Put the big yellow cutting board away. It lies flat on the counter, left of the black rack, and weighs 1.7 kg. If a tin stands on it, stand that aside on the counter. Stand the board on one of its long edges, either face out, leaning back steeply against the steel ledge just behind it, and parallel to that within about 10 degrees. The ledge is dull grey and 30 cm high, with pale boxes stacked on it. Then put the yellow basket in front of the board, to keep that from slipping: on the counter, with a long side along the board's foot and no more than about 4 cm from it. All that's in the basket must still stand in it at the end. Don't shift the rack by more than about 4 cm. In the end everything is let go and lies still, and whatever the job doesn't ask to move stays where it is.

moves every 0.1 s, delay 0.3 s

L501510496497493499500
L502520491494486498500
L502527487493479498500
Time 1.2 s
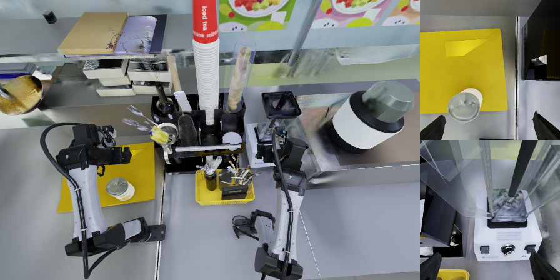C557 R560662350498556583600500503092 L401664339497589546600501506092

L500525485494475499500
L498523484496473501500
L497523484497472502500
L496523483497472503500
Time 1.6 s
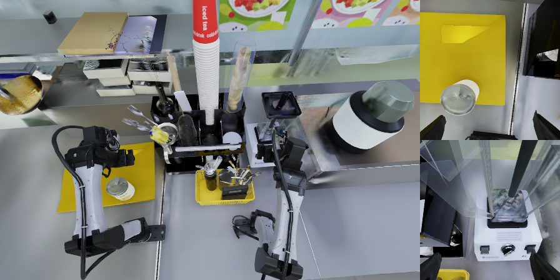C557 R560662350498556583600500503092 L403672336494593537599500517092

L495523482498471505500
L494523483500471507500
L494522483501471508500
L493521484502471509500
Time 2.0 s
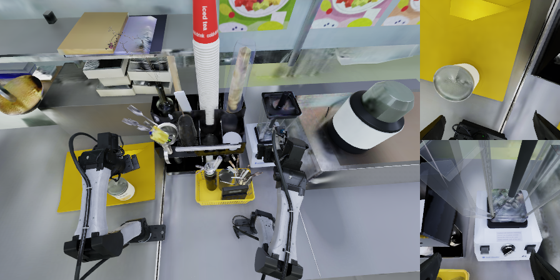C557 R560662350498556583600500503092 L403683330483595525590504543092

L492520485503471511500
L491519486506471513500
L491517487508472514500
L490515488510473516500
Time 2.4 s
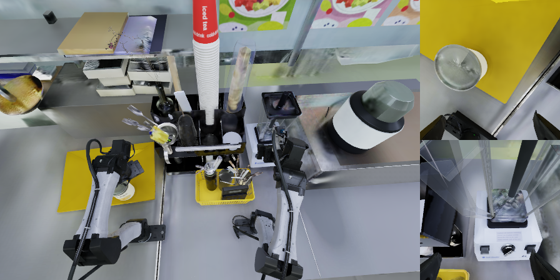C557 R560662350498556583600500503092 L402691325472595517578512561092

L490514490512474517500
L490512492515476517500
L490510494517477518500
L490510496519479518500
